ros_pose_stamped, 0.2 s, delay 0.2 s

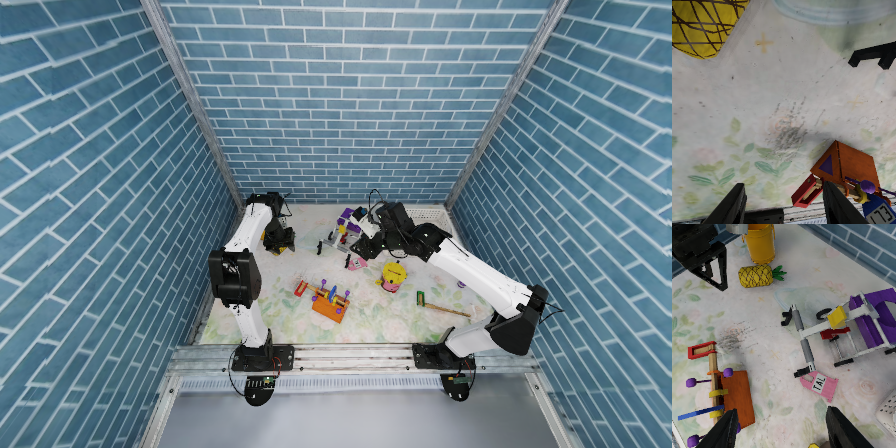R 285 -11 277, 44 57 -70, 75 -66 -7, 63. L 333 255 162, -3 -18 -98, 8 -98 17, 55. Camera -138 74 864, 65 -1 -76, -1 -100 1
right_pose: {position: {x: 0.2853, y: -0.0111, z: 0.2771}, orientation: {x: -0.845, y: -0.365, z: -0.341, w: 0.191}}
right_gripper: {position: 0.0629}
left_pose: {position: {x: 0.3327, y: 0.2554, z: 0.1615}, orientation: {x: 0.995, y: 0.040, z: -0.016, w: 0.088}}
left_gripper: {position: 0.0545}

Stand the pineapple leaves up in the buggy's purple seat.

right_pose: {position: {x: 0.3366, y: -0.0152, z: 0.3092}, orientation: {x: -0.843, y: -0.310, z: -0.319, w: 0.302}}
right_gripper: {position: 0.0719}
left_pose: {position: {x: 0.3760, y: 0.2887, z: 0.1517}, orientation: {x: 0.993, y: -0.088, z: 0.053, w: 0.059}}
left_gripper: {position: 0.0590}
